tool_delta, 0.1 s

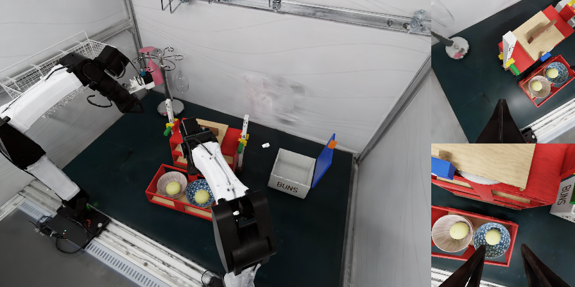R -27 644 480, 11 91 40, 99 -10 -5, 61. L -264 527 647, 41 87 28, 57 -1 -82, 0. Camera 817, 0 73 68, 100 0 0

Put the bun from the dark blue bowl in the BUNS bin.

R470482521506483496501 L501501500500499500500
